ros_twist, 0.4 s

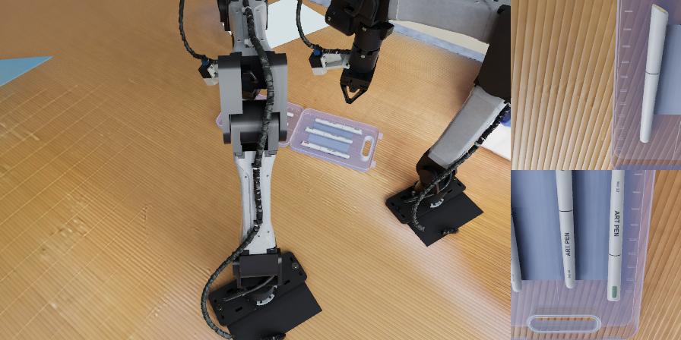R 263 -170 144, 1 -1 -100, 65 -76 1, 38. L 353 66 141, -1 0 -100, 64 -77 -1, 38. Camera -178 332 720, 50 -27 -82, -47 -88 0

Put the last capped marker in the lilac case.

right_twist: {linear: {x: 0.003, y: 0.000, z: 0.001}, angular: {x: -0.01, y: -0.01, z: 0.01}}
right_gripper: {position: 0.038}
left_twist: {linear: {x: -0.003, y: -0.001, z: 0.003}, angular: {x: 0.01, y: 0.01, z: -0.01}}
left_gripper: {position: 0.038}
